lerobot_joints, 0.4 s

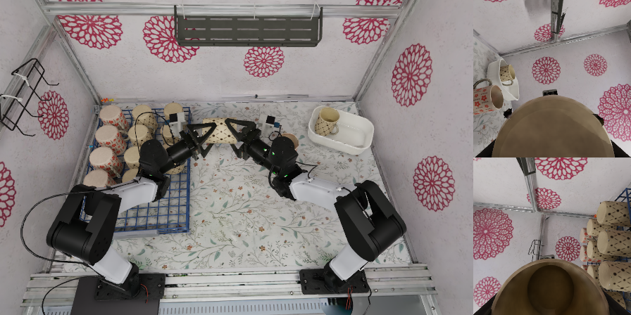R joints 33 97 50 50 -15 86, 391 -1 264, 67 74 6, 11 -1 -99, 77. L joints -20 96 43 62 36 -85, 385 51 263, 53 -84 12, -22 0 97, 75. Camera -104 0 913, 52 -2 -85, -3 -100 1
{"right_j1.pos": 32.6, "right_j2.pos": 96.6, "right_j3.pos": 49.5, "right_j4.pos": 50.2, "right_j5.pos": -15.4, "right_j6.pos": 86.2, "right_grip.pos": 84, "left_j1.pos": -19.9, "left_j2.pos": 96.5, "left_j3.pos": 43.0, "left_j4.pos": 61.9, "left_j5.pos": 36.5, "left_j6.pos": -85.1, "left_grip.pos": 82}

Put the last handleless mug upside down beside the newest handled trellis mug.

{"right_j1.pos": 26.9, "right_j2.pos": 86.5, "right_j3.pos": 43.2, "right_j4.pos": 39.1, "right_j5.pos": -22.5, "right_j6.pos": 77.5, "right_grip.pos": 100, "left_j1.pos": -12.0, "left_j2.pos": 88.5, "left_j3.pos": 42.8, "left_j4.pos": 43.9, "left_j5.pos": 45.7, "left_j6.pos": -70.6, "left_grip.pos": 38}
